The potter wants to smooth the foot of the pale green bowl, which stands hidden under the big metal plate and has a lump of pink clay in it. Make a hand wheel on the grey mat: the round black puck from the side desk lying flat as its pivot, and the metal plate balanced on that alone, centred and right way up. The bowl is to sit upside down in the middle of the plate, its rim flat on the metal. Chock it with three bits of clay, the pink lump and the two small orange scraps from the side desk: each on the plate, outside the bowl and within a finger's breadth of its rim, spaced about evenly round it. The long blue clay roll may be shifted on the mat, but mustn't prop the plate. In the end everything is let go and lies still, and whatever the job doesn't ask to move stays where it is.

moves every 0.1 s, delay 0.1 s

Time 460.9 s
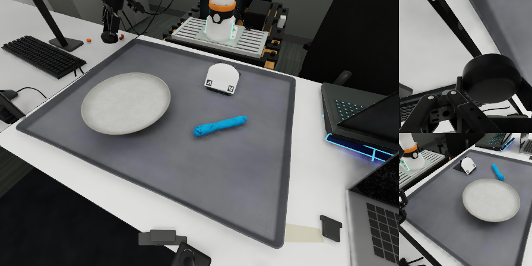C556 R405588427458585468555496417067e491453482

R541499486e524489485
R542499487502498499490
R543500489503498499490
R546502488504497499490
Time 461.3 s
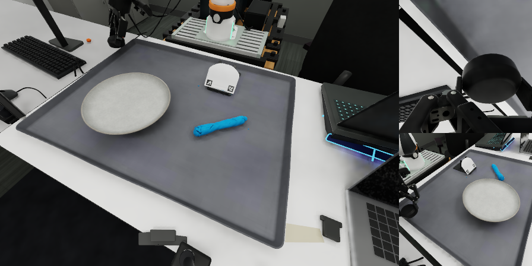C556 R414588419459586468556496417067e495451476

R539502492503498500490
R542502489503498500490
R544503489503497500490
R548504487504497499490
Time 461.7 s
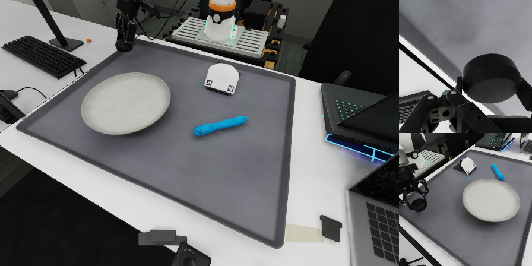C556 R424589413461587468558496419067e500450472

R538503493504498500490
R539503494504497500490
R540504494504497500490
R541505494504497499490
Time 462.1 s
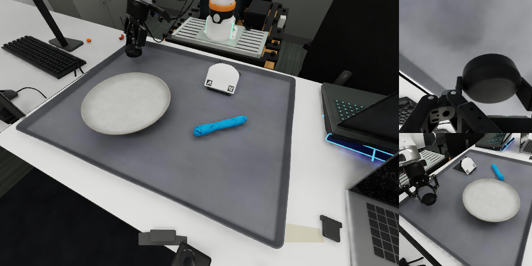C556 R435590406464588469561497421067e504449467

R533504499504498500490
R526509502503498500490
R520513505503499500490
R516517507
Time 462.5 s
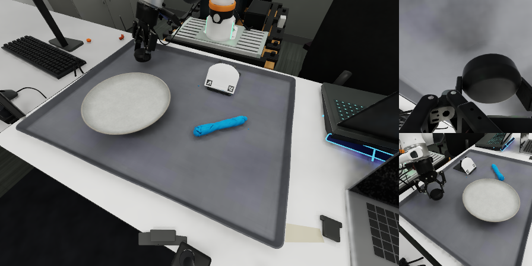C556 R444592401466589470564498423067e507449463

R512516508e484507494
R509518508e478509494
R505519508
R501518507
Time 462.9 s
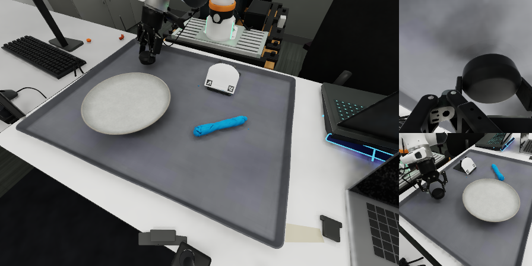C556 R448595401465589471564500423067e505450461

R499517506
R500516505
R500516504
R500515505
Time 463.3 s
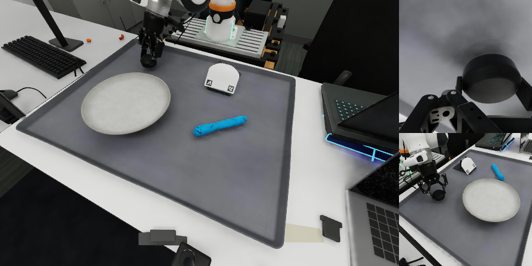C556 R448599402465589471564500423067e500453460

R500512505
R500509505
R499506505
R499504506
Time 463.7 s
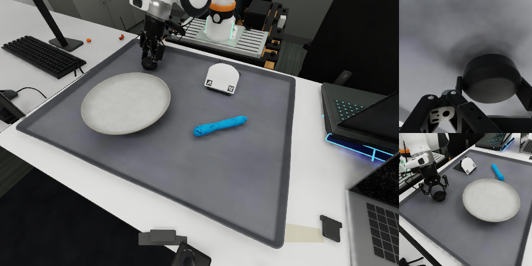C556 R448601401466589471564500423067e497454459

R499503506
R499503507
R500504506
R502503504
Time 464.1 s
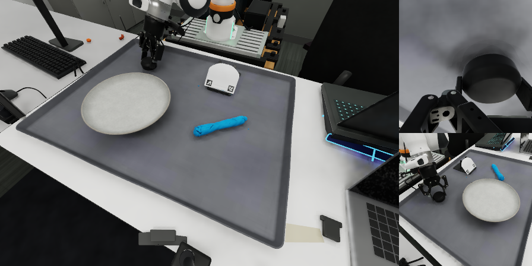C556 R447601402465589472563500422067e496455459

R503502502
R503500501
R503499500
R501499500
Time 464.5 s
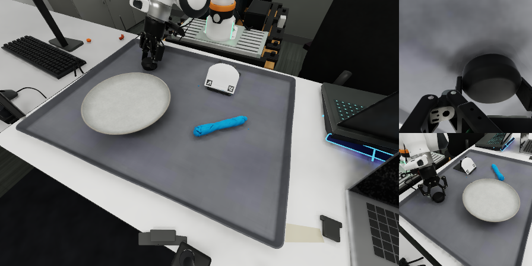C556 R448602403466590472563500422067e495455459

hold
hold
hold
R500499501500499500522
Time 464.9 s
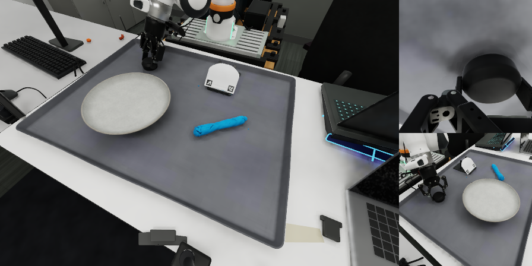C556 R448602403466590472564500423067e495455459

R500499501500500500522
R500499501500500500522
R500499501500500500513
hold
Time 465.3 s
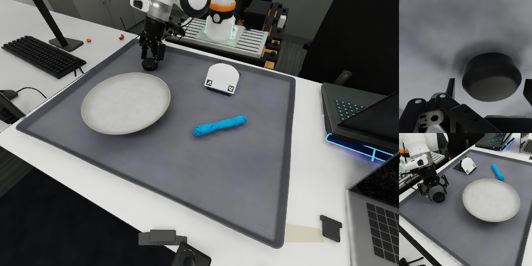C556 R448602403466589471564500423089e495455459

hold
hold
hold
hold
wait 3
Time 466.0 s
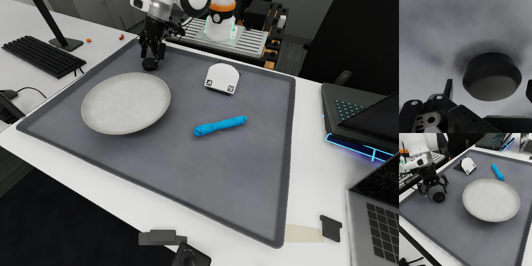C556 R448602403465589471564500423089e497454460

R503486501
R505471503
R508458501501498499500
R510449500502496499500
R512450491505489499500
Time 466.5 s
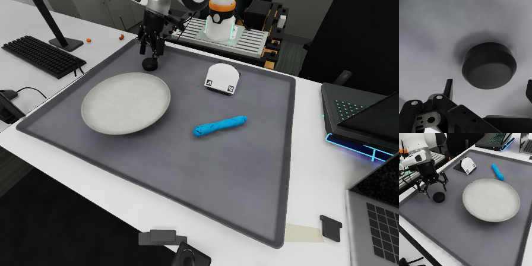C556 R448596402466589471565499424089e504451462

R513454483507483499500
R513460473509478500500
R513464464510475501500
R514468457510476503495
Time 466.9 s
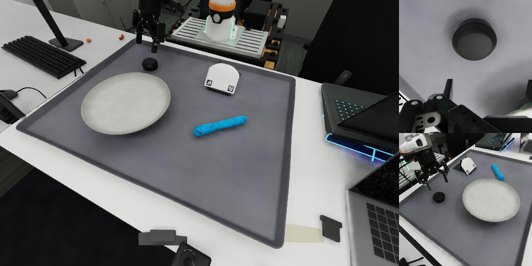C556 R451583397471592472576504435089e524445468

R512472455510480504495
R511476458508484504500
R512477457508487506486
R512477456508488508486
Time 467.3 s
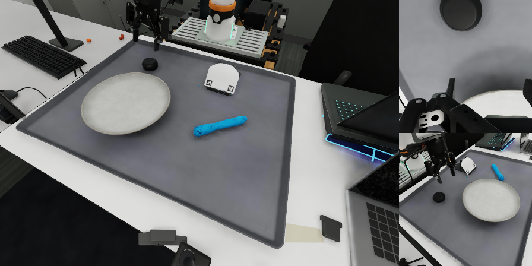C556 R455575386472593475588514454082e532445467

R514476453508489509490
R510481464506492506500
R510480463506494507488
R511480460506494509487
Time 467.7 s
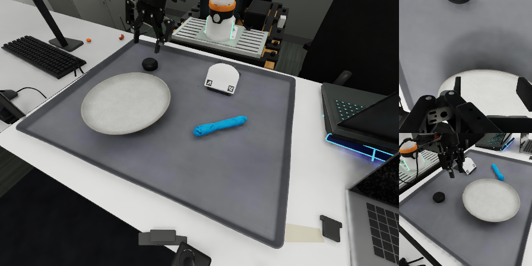C556 R459569375466592480590526466067e538446464

R514478454507493511491e525510478
R518480449508494514487e534514472
R519482448509495516487
R518485453508496516487
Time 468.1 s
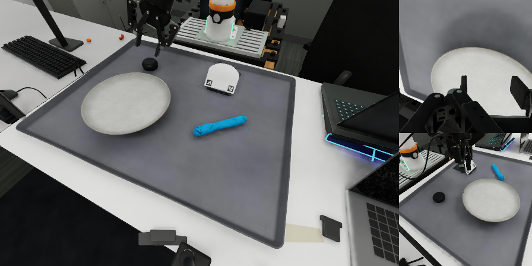C556 R464566363456588484588540475049e545449457

R519492455509498517495
R520497454510499519500
R517498459508499516500
R519505459508501518500
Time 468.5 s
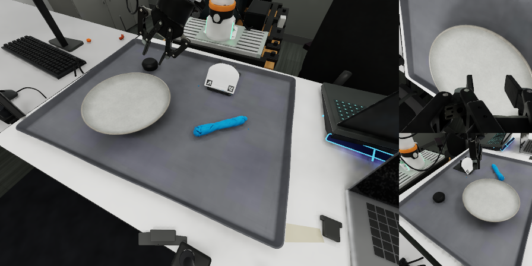C556 R468566355444582491582554482044e556456449

R521511460508502519500
R520511463507503516500
R522515462507503517500
R523516462506504516500
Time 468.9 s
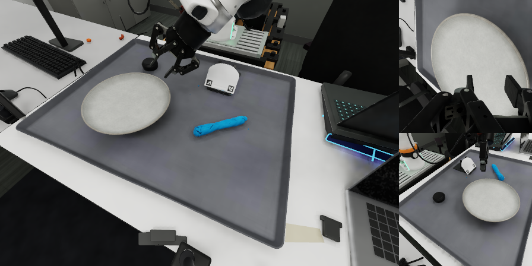C556 R473571348431572500571569487044e568468439

R524516463505504514500
R521510468503503509500
R521508470502502507500
R521507472501502505500
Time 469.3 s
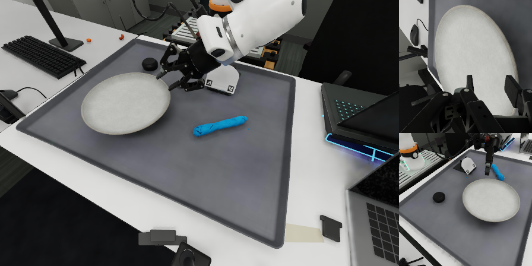C556 R476577342419558508557581491044e577483431

R523506473501502503500
R524507475501502502500
R524506477500502501500
R524506478500502500500
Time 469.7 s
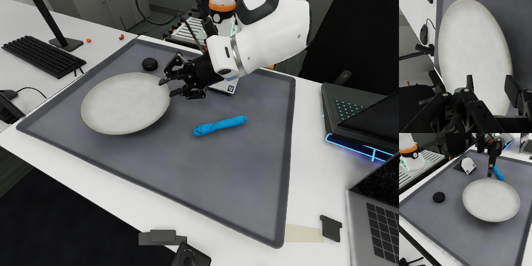C556 R477579339415552511551586493044e579490428

R523505479499502499500
R524505480499502499500
R524505481499501499500
R523504482499501497500
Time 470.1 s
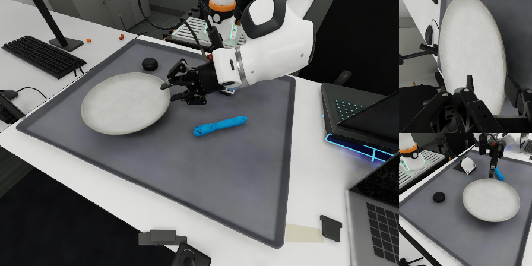C556 R478581337413547513547588494044e580495426

R522502484498501496500
R521500486497501495500
R521499487497501494500
R521499488497501494500
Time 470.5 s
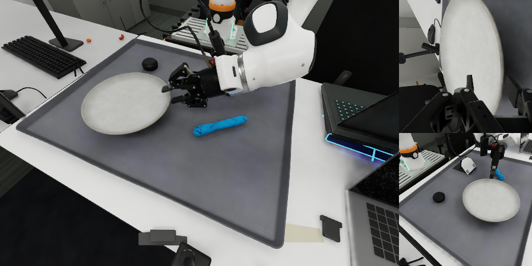C556 R478582336412545514545589495044e580498425

R522499488497501494500
R519499490498500495500
R514500494499500496500
R508500499500500497500
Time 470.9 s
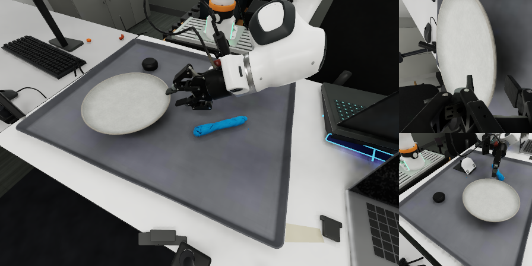C556 R482582333413548513547588492044e580498425

R504500502
R501500503
R500500503
R499500503
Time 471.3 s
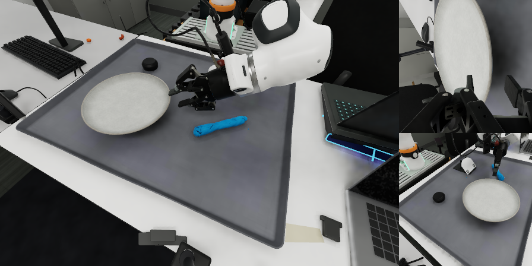C556 R484582332414549513548587491044e580498425

R499501503
R499501502
hold
hold
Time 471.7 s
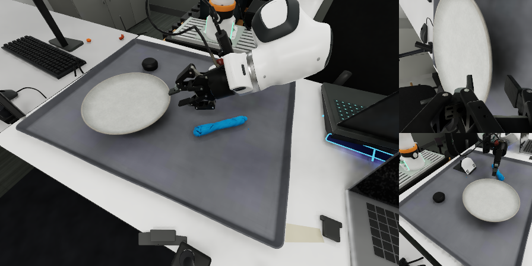C556 R484582333414550514549587492044e579497425

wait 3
R493505500
R487510501
R481514501
R477517500
R475518499
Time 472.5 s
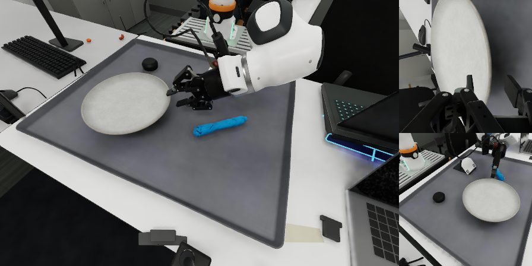C556 R481584335415551515550586492044e578497424

R475518498
R481513497
R488508496500498503500
R493504495500498503490
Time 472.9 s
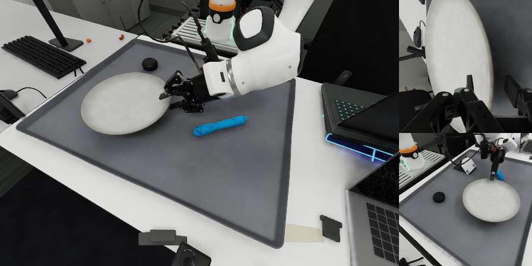C556 R475589336416552515552585492044e576498422

R496502495500498503490
R496501494500498503484
R496501494499498503491
R495501495500498503483
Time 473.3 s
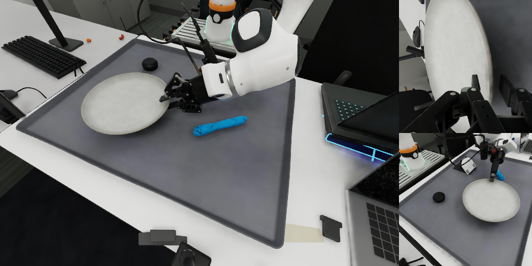C556 R475589336416552515552585492028e576499421

R496500496500499503490
R496498497500499503479
R498497497499500502486
R499497498499500501488
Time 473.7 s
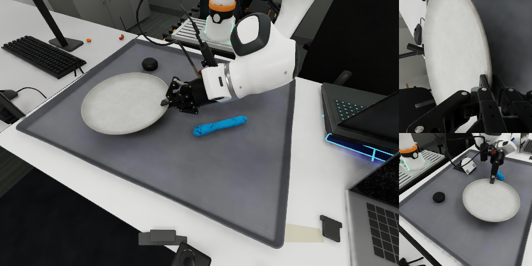C556 R474590335415550513550587494007e576500421

R500497499499500501494
R500497499499501500494
R500497500499501500494
R500497501
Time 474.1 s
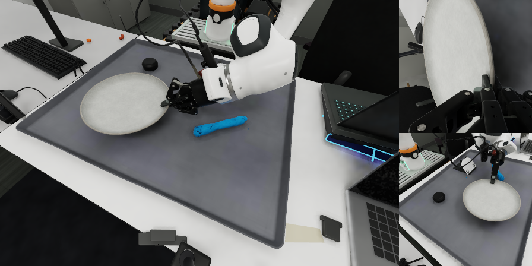C556 R474590334414550513550587494006e576501421

R500498501
R501499502
R501499502
R501490502
R501479502
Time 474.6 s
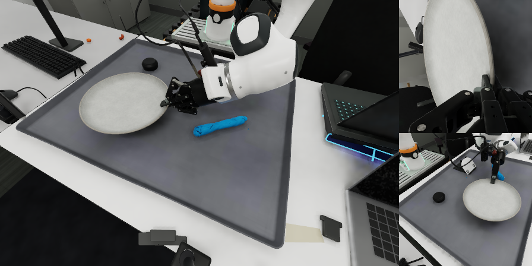C556 R474590334414550513550587493006e576501421

R501470502
R503466504
R504475506
R505485508503500498494
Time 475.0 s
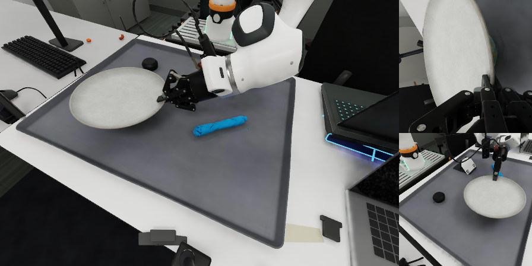C556 R473582332413548512547587490006e577500422

R504494510504500497494
R503497510504500498494e496484504
R503498510504500498494
R503498509504499498494
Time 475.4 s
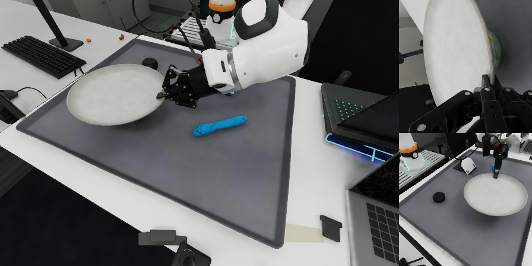C556 R473580332413549512548587490006e577498423

R504499507503499498494
R504499505502499498494
R503500503
R502500502
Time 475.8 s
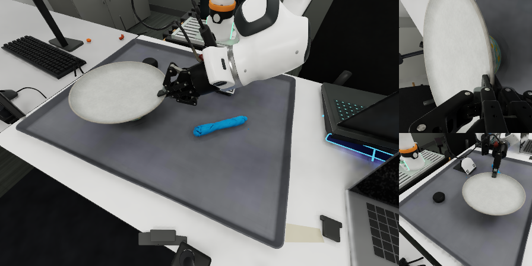C556 R474579334414550513549587493006e577495423

hold
hold
R498501499
R498500498
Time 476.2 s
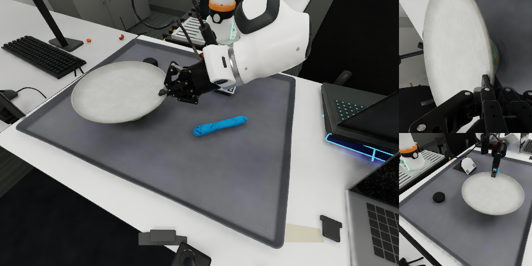C556 R474580335415551513550586493006e576493424

R498500498
R498500498
R498500498
R498500498
R498500498
R494497510500508501494
R490495523500516500494
R487495533499522500494
R486497537498525499494
R486502540497526498494
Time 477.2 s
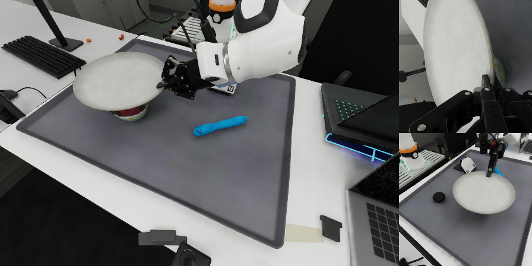C556 R471578344417548528547587487006e575493423

R487505542497527498494
R492506528497520498494
R494509529497519498494
R495512531497520499494
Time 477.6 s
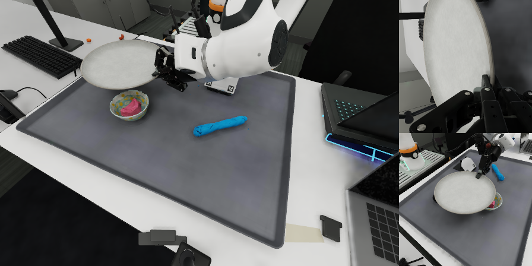C556 R467578356426549545544587477006e571493420

R498512527497518499494
R497515530497520499494e484502489
R495518534497522499494e481503487
R497517526498518499494
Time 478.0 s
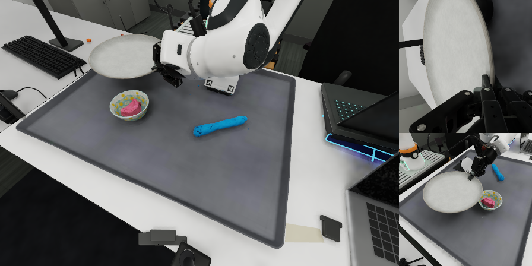C556 R465580365433549556539587470006e569494419

R497519528498519498494
R498520529497521499494
R500518523497518499494
R500521520498516499494
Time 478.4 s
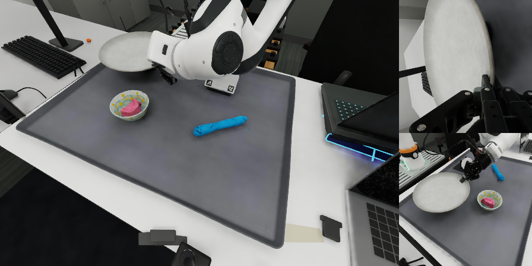C556 R463584377447550568534586463006e564494416

R501523516498514500494
R502524514498513500494
R502521510498511500494
R502520505499508500494
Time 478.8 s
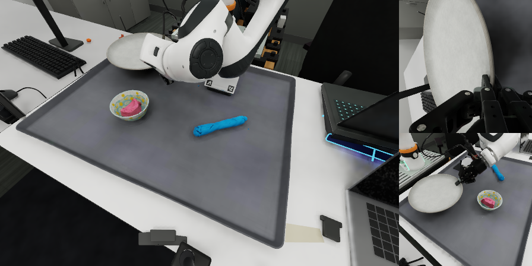C556 R462588382454551573530586459006e561496414

R503519501499506500494
R504518499499505501494
R504518499498505501494
R503518499498504501494e492508494
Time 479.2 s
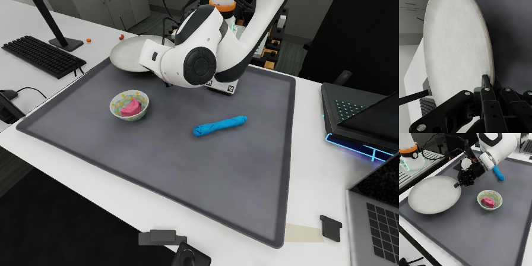C556 R462591383456551574529586458006e560497413

R503518499498504500494e491507494
R502517499498504500494
R500513498498504500494
R500510498498503500494
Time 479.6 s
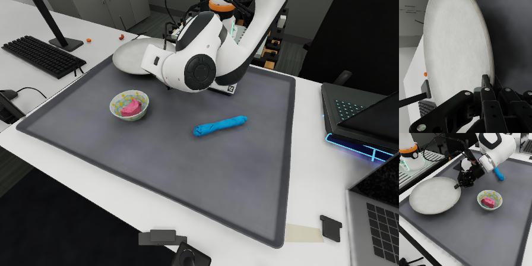C556 R463594384457550575528586458006e559499412

R500508497498503500494
R501508497498503500494
R501508497498503500494
R501508498498503500494
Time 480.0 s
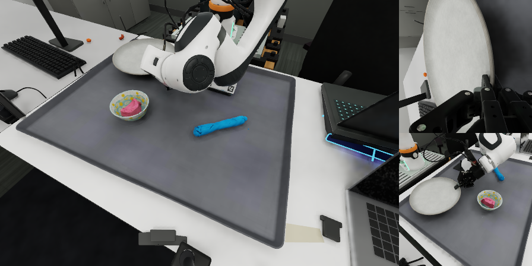C556 R463595383457551575528586458006e559499411

R501507499
R501505499
R501503500
hold
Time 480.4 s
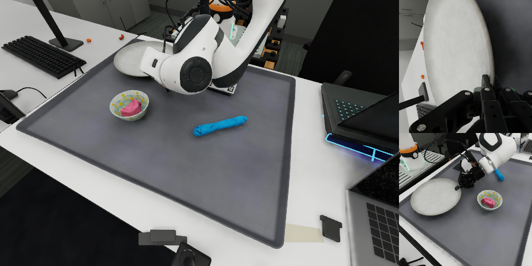C556 R463596383459552575527585456006e558499411

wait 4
R503498500
R504496501
R506497501
R507497501
